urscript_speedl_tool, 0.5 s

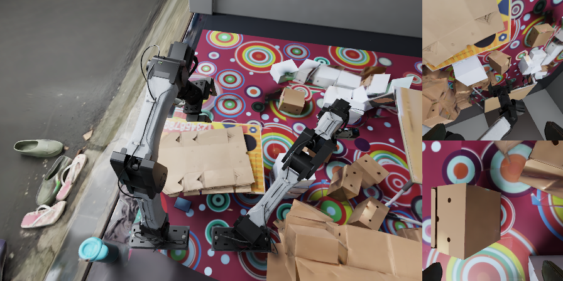R 524 841 507, 41 91 8, -11 13 -99, 92. L 10 566 470, 58 79 19, 18 -35 92, 92. Camera 1067, 2 85 52, 100 -2 0

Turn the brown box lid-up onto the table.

speedl(in_tool([-0.007, -0.012, 0.016, 0.00, 0.01, -0.01]), a=5) # right
rq_move(1) # right
speedl(in_tool([0.008, 0.003, -0.022, 0.00, 0.03, -0.11]), a=5) # left
rq_move(0) # left
